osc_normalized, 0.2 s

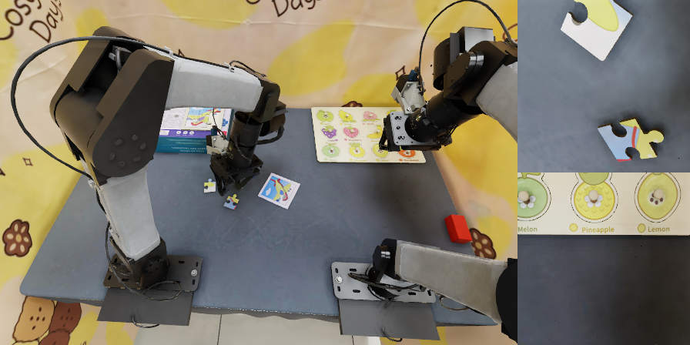R 252 -267 158, 33 2 -94, 6 -100 0, 46. L 186 91 59, -31 26 -92, 58 -71 -40, 47. Camera -88 3 558, 54 4 -84, 5 -100 -1

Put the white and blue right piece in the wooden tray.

[0.000, 0.000, 0.000, 0.000, 0.000, 0.000, -0.01, -0.008, 0.005, 0.000, -0.076, -0.048, -0.212, 0.00]
